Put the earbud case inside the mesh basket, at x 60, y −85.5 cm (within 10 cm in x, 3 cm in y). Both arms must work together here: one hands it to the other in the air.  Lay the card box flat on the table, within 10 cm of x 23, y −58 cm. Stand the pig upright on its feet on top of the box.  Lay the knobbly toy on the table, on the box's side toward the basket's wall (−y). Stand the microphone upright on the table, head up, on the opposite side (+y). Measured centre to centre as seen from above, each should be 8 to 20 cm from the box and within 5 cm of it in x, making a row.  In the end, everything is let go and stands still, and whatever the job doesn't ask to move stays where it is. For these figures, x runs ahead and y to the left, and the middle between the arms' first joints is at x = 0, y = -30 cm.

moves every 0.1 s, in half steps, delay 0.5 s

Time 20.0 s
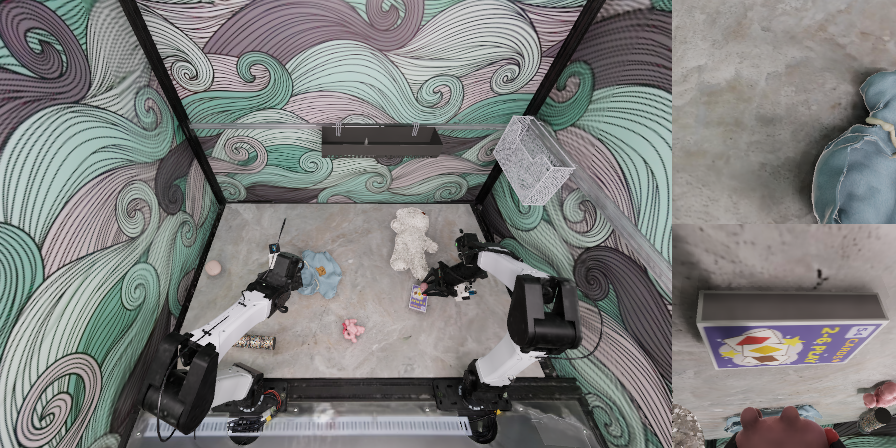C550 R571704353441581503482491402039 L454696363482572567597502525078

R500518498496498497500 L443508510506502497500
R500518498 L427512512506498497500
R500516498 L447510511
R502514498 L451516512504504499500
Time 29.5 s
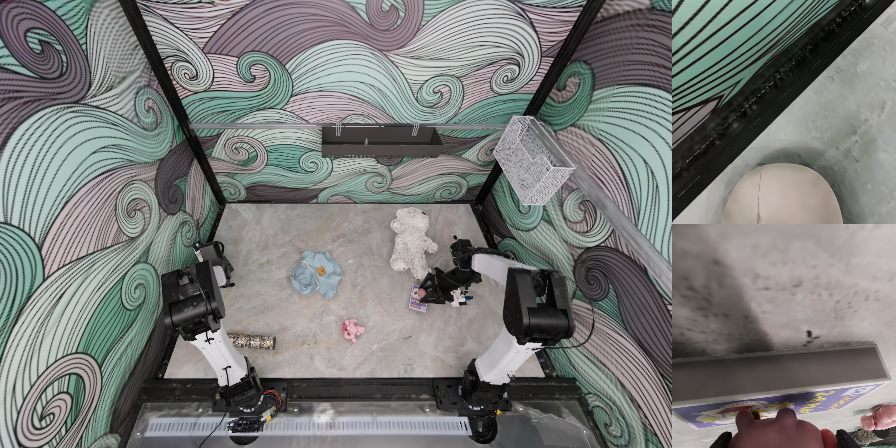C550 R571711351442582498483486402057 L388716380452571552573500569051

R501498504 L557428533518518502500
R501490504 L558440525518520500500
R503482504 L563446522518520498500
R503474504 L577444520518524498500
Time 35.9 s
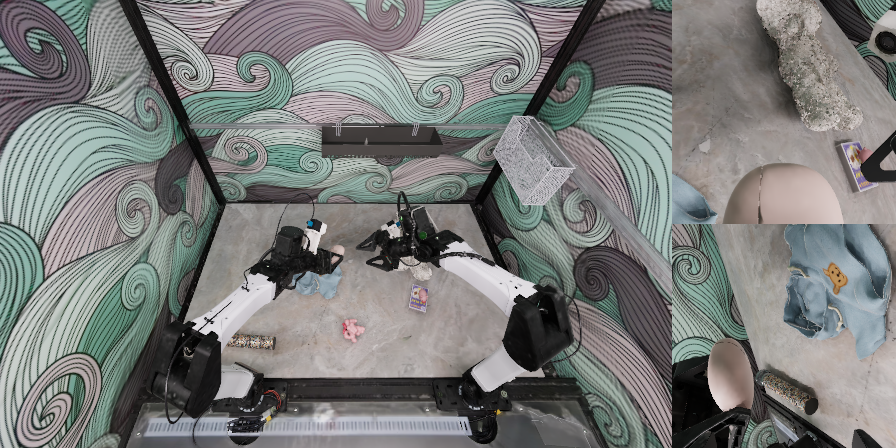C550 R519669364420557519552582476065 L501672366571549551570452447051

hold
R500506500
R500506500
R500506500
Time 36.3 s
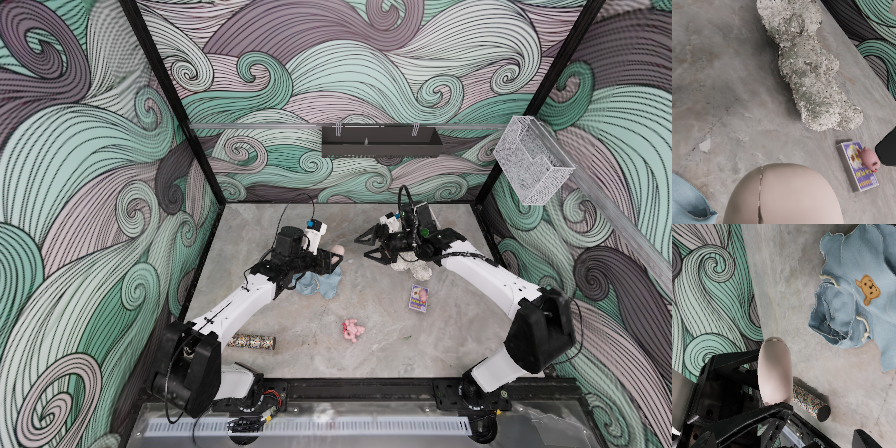C550 R517662366417551523549586485065 L501672366571549550570452447051

R502506500
R500506500
R500506500
R500506500
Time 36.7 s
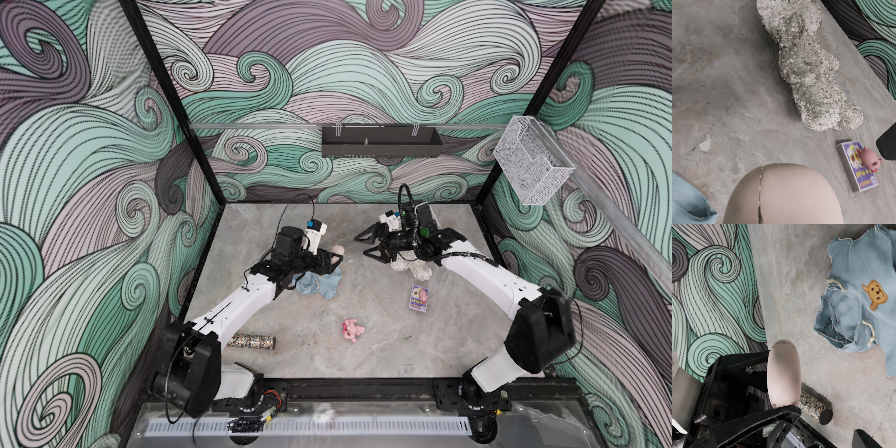C550 R516661367417550524548587487066 L501672366571549550570452447051

R500506500
R500506500
R500506500
R500506498
R500506500
R500506500
R502506500
R480516505
R461528509
R463526509
R464524517
R469514524502508500500
R467512527504508501500
R475508523504508501500
R479504525504508501500
R483498524504508501500
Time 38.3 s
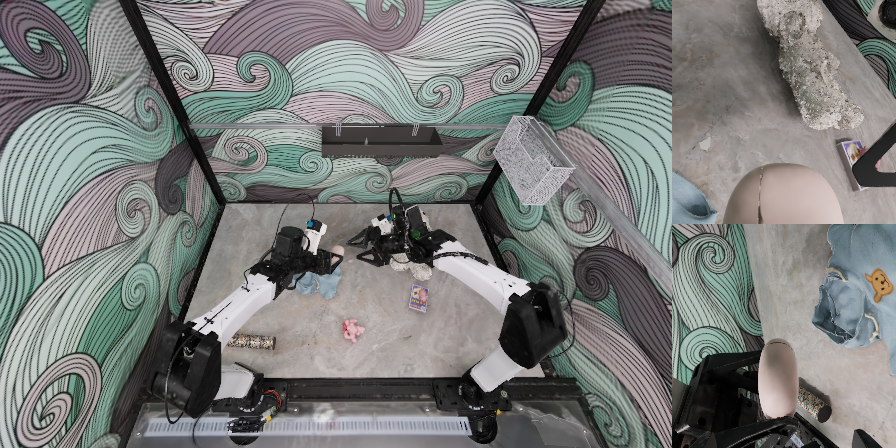C550 R511665365416551520549586487066 L501672366571549550570452447051

R481500523504506501500
R481502521504506501500
R483502520504506501500
R483500520504506501500
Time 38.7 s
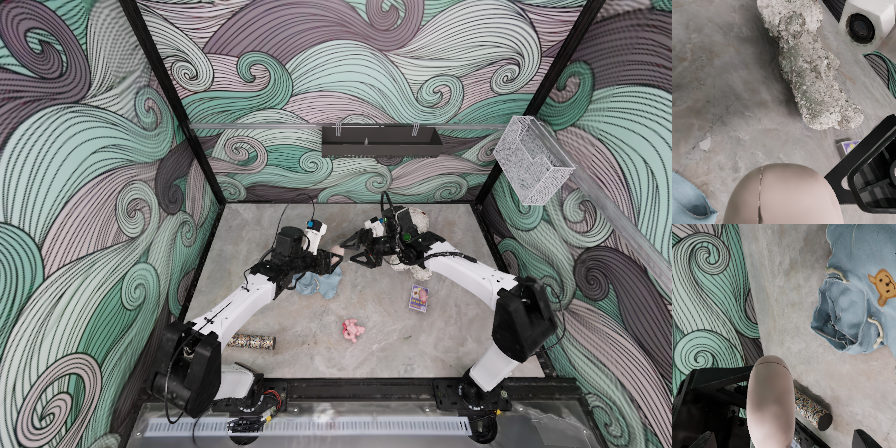C550 R507668366417551520549586486066 L501672366571549550570452447051

R483500520504506501500
R488496520504506501500
R492494519504506501500
R496494519504506501500
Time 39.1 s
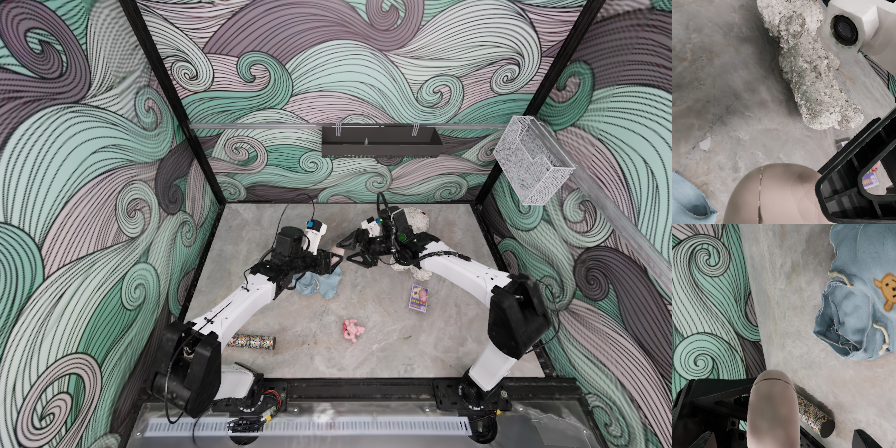C550 R504670367417551520549586486066 L501672366571549550570452447051

R498492516504506501495
R498494516504506501495
R498494516504506499490
R498496514504506499490
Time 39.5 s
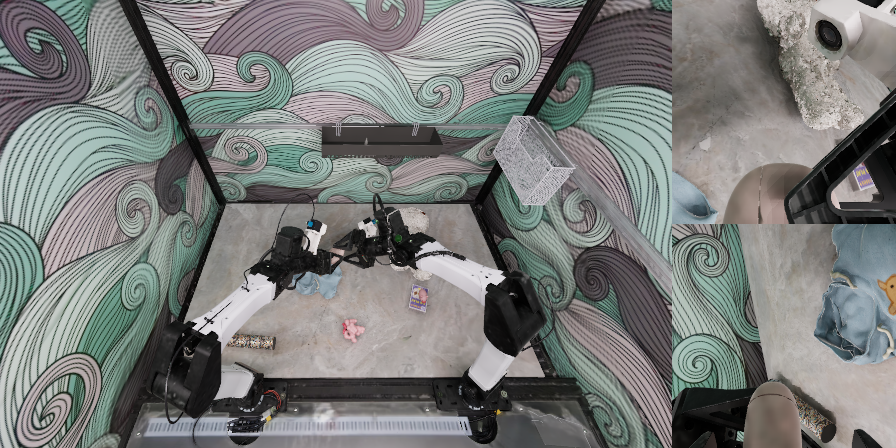C550 R502671368417551520549586486066 L501672366571549550570452447051

R499496508502504500490
R501500504500502500490
R500500500500500500490
R500500500500500500490
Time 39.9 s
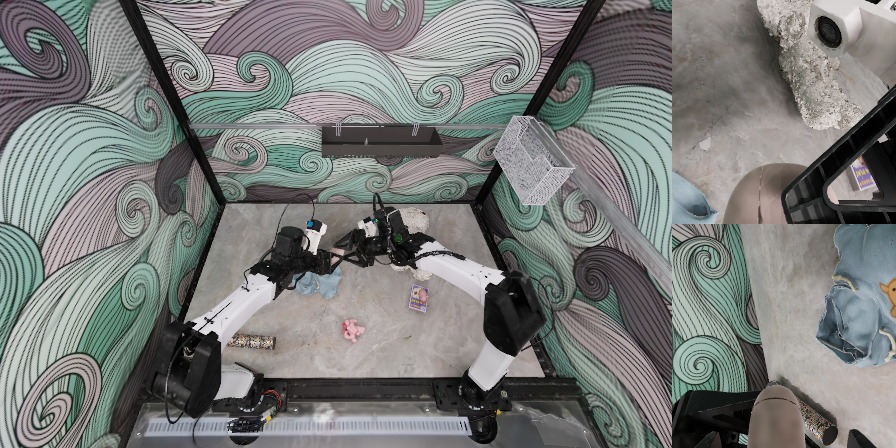C550 R502670368417551521549586486059 L501672366571549550570452447051

R500500500500500500490
R500500500500500500490
R500500498500500500490
R500500498500500500490
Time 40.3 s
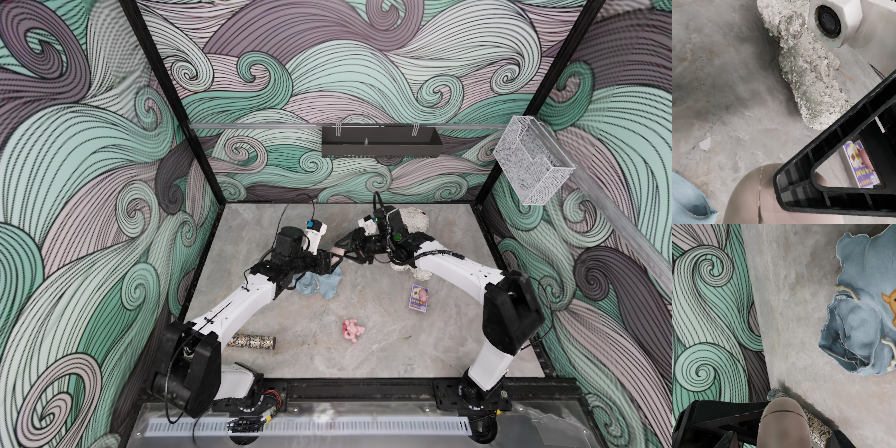C550 R501670370417551523549586486046 L501672366571549550570452447051

R500500498500500500490
R500500498500500500490
R500500498500500500495
R500500500500500500495
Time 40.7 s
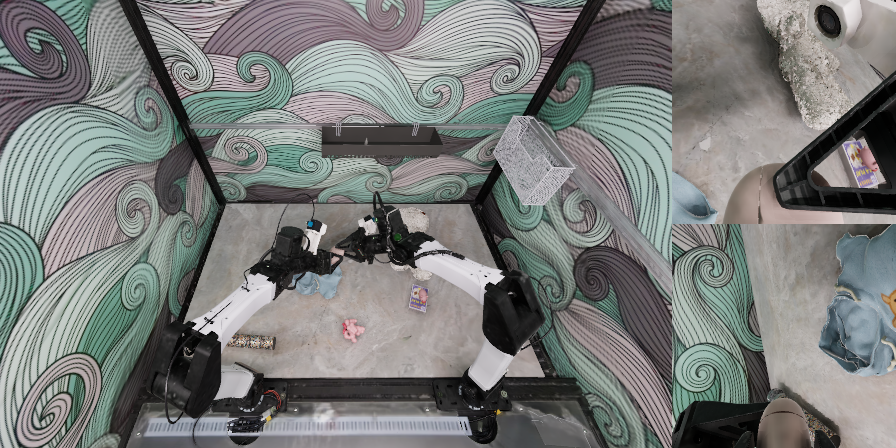C550 R501670370417551524549586486029 L501672366571549550570452447051

R500500498500500500495
R500500498500500500505
hold
hold
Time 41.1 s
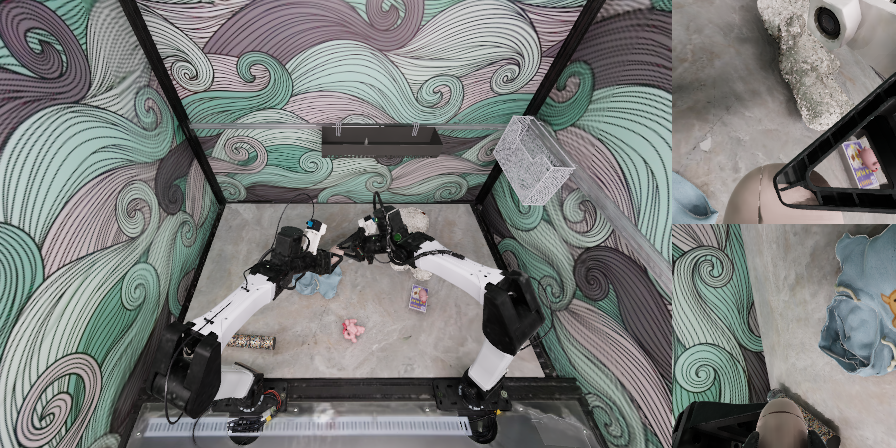C550 R501670370417551524549586486024 L500672366571549551570452447051

L502500500498500500528
L502500500498500500528
L502500500498500500517
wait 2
L500498500
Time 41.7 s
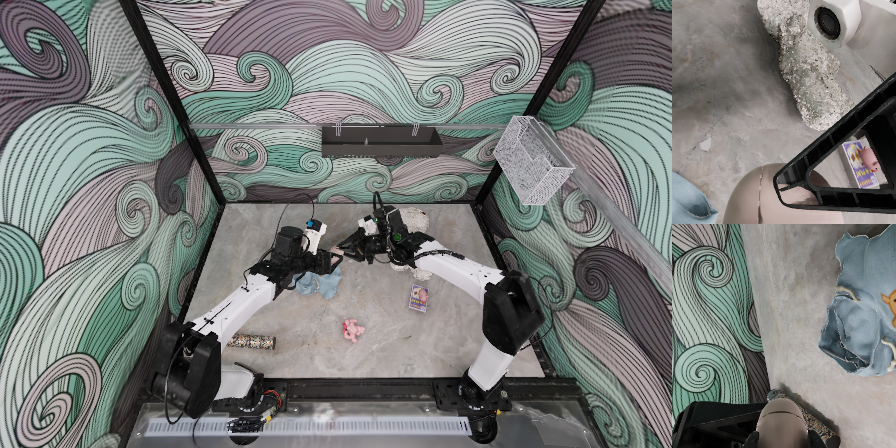C550 R501670370417551524549586486024 L500672366571549551570452447056

L491492495
L482484488
R511496511 L465470476
R519494522 L449456464
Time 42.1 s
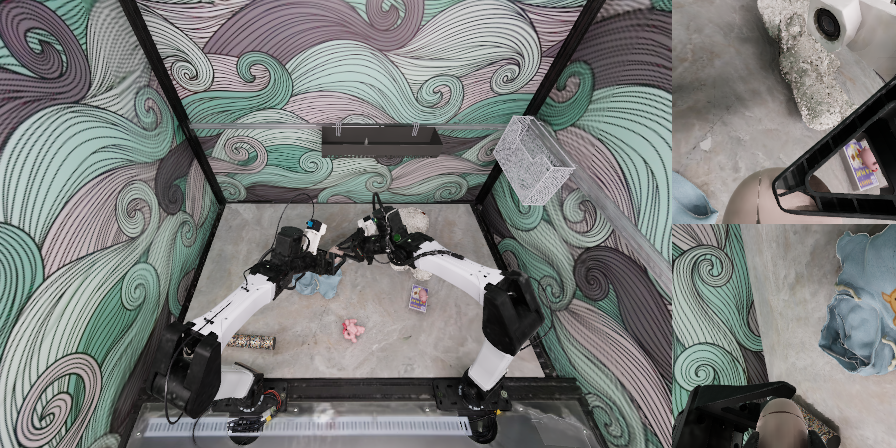C550 R501670370417551524549586486024 L500672366571549550570452447078

R534486532502502498500 L430466461494490501500
R548476542505502493500 L422484456484482502500
R539478533505500491500 L441504463480482503500
R548476524506504483500 L450522472476478501500
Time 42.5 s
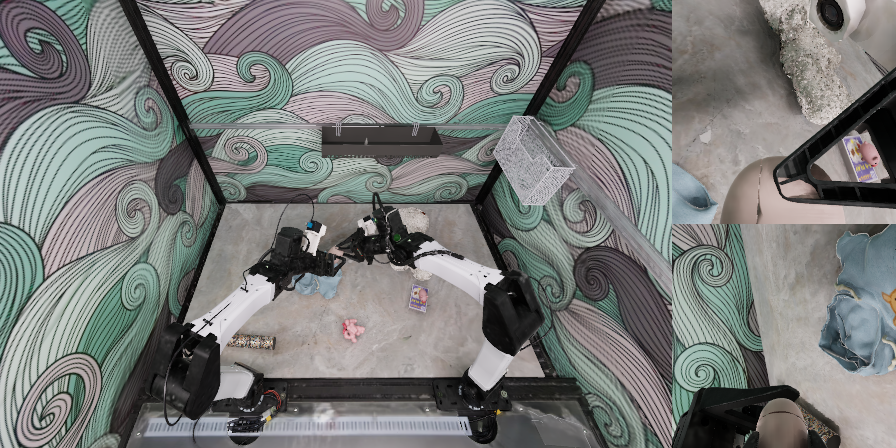C550 R501670370417551524549586486024 L500672364571551549571452448078

R559480516507508475500 L455534482472474500500
R562482514506512471500 L454538488472472502500
R575470516512518468500 L450542490470466502500
R585456517516520466500 L448546491470464502500
